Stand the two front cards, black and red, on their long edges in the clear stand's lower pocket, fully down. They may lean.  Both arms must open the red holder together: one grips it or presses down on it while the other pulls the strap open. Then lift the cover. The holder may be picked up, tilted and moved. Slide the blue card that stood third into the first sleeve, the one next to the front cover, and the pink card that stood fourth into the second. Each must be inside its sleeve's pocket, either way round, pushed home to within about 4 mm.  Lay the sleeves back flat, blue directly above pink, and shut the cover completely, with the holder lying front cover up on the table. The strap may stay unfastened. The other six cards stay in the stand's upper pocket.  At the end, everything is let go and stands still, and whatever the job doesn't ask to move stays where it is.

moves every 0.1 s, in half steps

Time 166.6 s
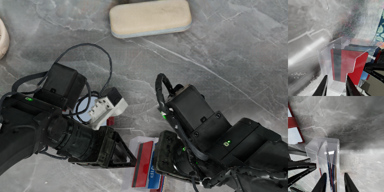C570 R509677283463593506591538481031 L495681284574564479562423486031

hold
R508504498
R514506497
R518506497
R520502499
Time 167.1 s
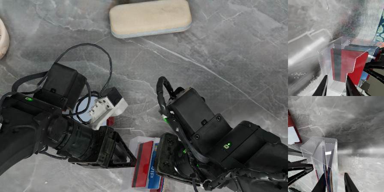C570 R509678282463593506591538481031 L495681284574564479562423486031

R520498495
R522494493
R526488493
R528484494
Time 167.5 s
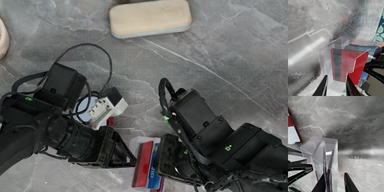C570 R509678282461592507590539482031 L495681284574564479562423486031

R533480492
R533478492
R533474490
R531474492
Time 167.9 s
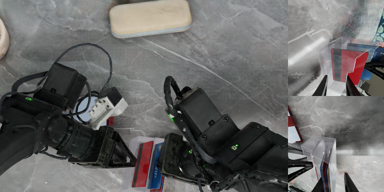C570 R511677282461592507590539482031 L495681284574564479562423486031

R531474490
R531474492
R529478492
R527482491
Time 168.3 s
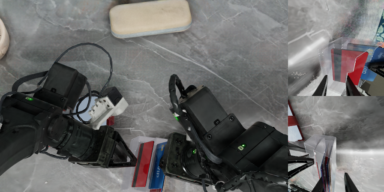C570 R512675282461592507590540482031 L495681285574564479562423486031

R524484493
R524486493
R524486493
R524486495
R520488495
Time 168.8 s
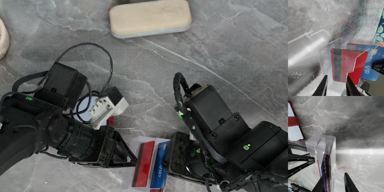C570 R513673282461592507590540482031 L495680284574564479562423486031

R514496495
R508500494
hold
hold
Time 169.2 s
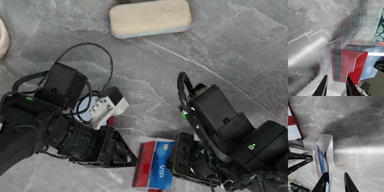C570 R515673281462592506590539481031 L495680284574564479562423485031

hold
hold
R500500500500498500495
R500496500502498500495
R500496500502498500493
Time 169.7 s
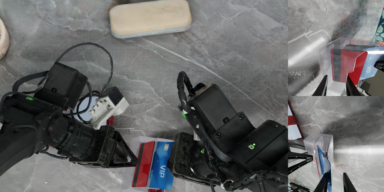C570 R515672281462592506590539482026 L495680284574563479562423485031

R500494500
R500496500
hold
hold
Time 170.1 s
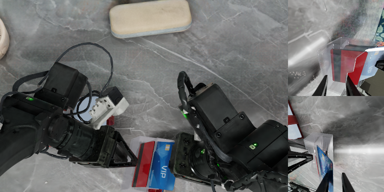C570 R515672281462592506591538482023 L495680285574564479562423485031

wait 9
R498496502500500500495
R496494504500500500495
R494494502500500500492
R492496502500500500494
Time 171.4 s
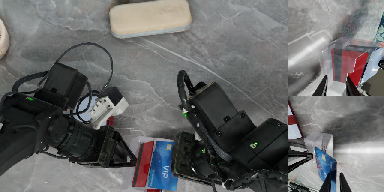C570 R515671281463593506591537482014 L495681285574564479563423485031

R490498503500502502493
R488498505
R482494507
R475492509500500506500
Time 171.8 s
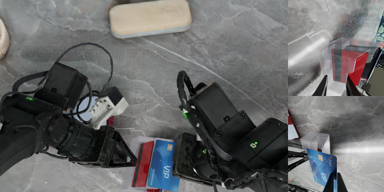C570 R517671281466594506592535481008 L495681285574564479563423485031

R471490510502500508493
R469494508502500508493
R472498506500500506500
R472500506
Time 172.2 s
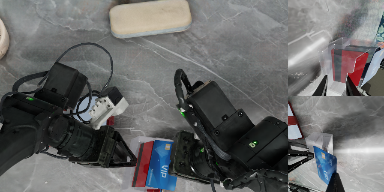C570 R515670281465594507592535482002 L495681285574564479563423485031

R471498508500500506500
R471498508500500506500
R474496507500500506499
R476492507498500506499
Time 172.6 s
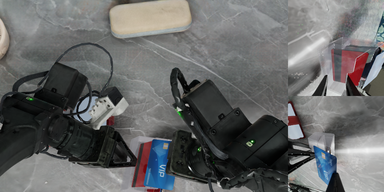C570 R514669281466594507592535482002 L495681284574564479563423485031

R478486507498500506499
R482480507498500508499
R486472505500502508499 L502482500
R490464503498502508499 L502466500
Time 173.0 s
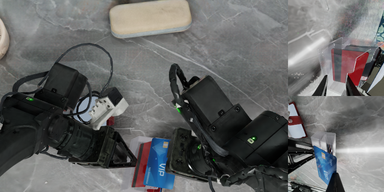C570 R514667281466594506592534482002 L495681284574564479563423486031

R494452504500502508499 L494444504
R494442504501500510499 L485424509
R492454504501500510499 L481426517508500496500
R490468503501500510499 L481440517508500496500
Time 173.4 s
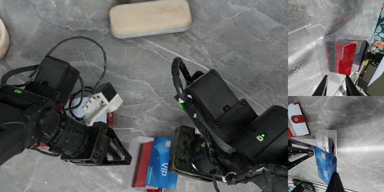C570 R515661280467594505592534481002 L492674284573564479563424487031

R488482505502500508499 L483460509
R488486507502500508499 L488470507
R485484511503500510499 L489468511
R483484511503500510499 L491466516506502496500
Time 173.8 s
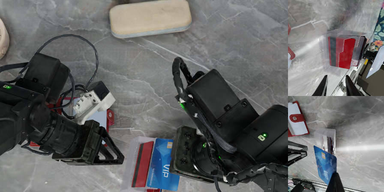C570 R516661280467594505592533481002 L489672284573565478564424488031

R483486511505500510499 L491464516506500496500
R485488509503500510499 L495470514506500496500
R488492507504500508499 L499472510506500496500
R492494506 L503474512508502494500
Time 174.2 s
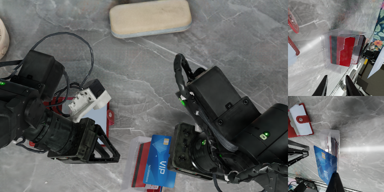C570 R514660281464593506591536481002 L487672285573565478564424488031

R496496504 L505474512508502494500
L505472512508500494500
L505474512506500496500
L505476512506500496500
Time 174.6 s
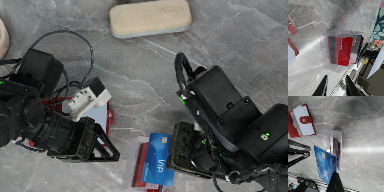C570 R513659281463593507591538482002 L487671285573565478563424487031

L504482508
L502492502
hold
hold
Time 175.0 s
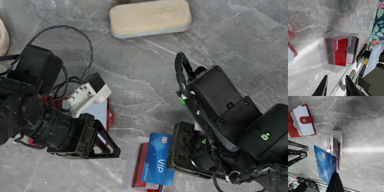C570 R513659281463593507591538482002 L488668286574564480563423485031

hold
R486500507 L490492507510508499508
R471496514500498502499 L477486515520518497508
R457498524500496504499 L467482520530524498513
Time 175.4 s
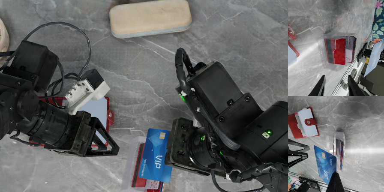C570 R512656284461592509590540482001 L486666288574564481560423478041

R450512525496494502499 L463488520534528500509
R449528519494492500499 L461500512532532502512
R447530517494492502499 L461504512534534504508
R443526515496492502499 L459510514534534506512
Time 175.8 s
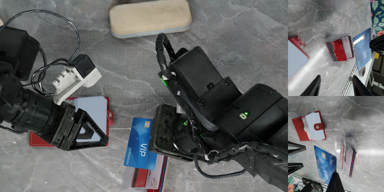C570 R506657288459591508590541484001 L482661291574565483554427459055

R441524519498492504499 L457518514534534506508
R439524521498492504499 L455524513532534508512
R441528521496492504499 L455528515532534508509
R441530521496492504499 L457530516530534508513
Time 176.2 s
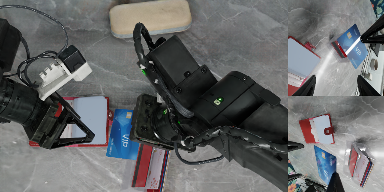C570 R498658293456590507589544486001 L475659295573567486545438435073

R441532519496492504499 L457532514530534508508
R441534517496492504499 L457532514530534508512
R439534517498492504499 L457532516532534508508
R439536517498492504499 L457532516532534508512
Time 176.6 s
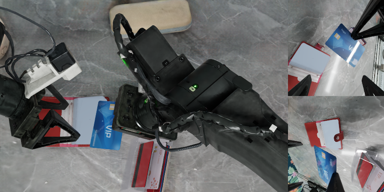C570 R491660296454589506588546488001 L470658298571569489536450421086

R439536517498492504499 L457532516532534508509
R439538517496490504499 L457534516530534508505
R439540517496490504499 L457536518530534508500
R441544517496490504499 L457538518530534506500
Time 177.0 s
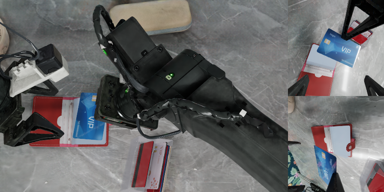C570 R482662302451587506586550491001 L463658301570571493522469407094

R441546513496490502499 L457538516530534506500
R443546511496490502499 L459538514528532506500
R448546507496490502499 L463538512524530507500
R458544500496490500500 L469538510518526507500
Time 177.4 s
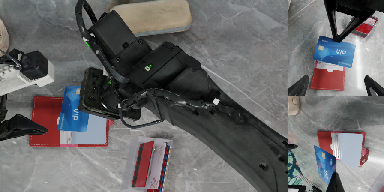C570 R476665306448585505585552492001 L458659304569572496510484402094

R466544496496492500500 L476540507514522507500
R470542494496492498500 L480540503508518506500
R472542494496492498500 L482540501506514506500
R472540496496492498500 L482540501504512506500
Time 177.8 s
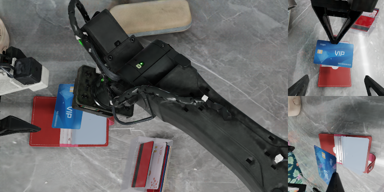C570 R472666307447585505584553493001 L456660305569572497501495400094

R474542495496492498500 L482540503502510506500
R474544493496492498500 L482542503502510506500
R479544489494492498500 L484542503500508506500
R483540487494492496500 L488538501498506506500
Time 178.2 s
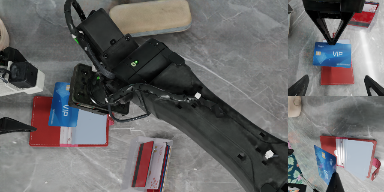C570 R470668309446584504584554494001 L454661306569573497496500400094

R485536485496492496500 L490536501496504506500
R487534485496492496500 L492534502494502506500
R489534483496492496500 L492534500494502506500
R489534483496494496500 L492534500492500506500
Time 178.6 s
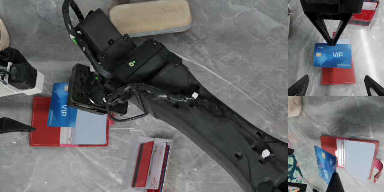C570 R469669308446584504584554495001 L453662306568573497495500400094

R491532485496494496500 L494530500492500506500
R495522490 L496520500496500506500
R498510496 L498508500
hold
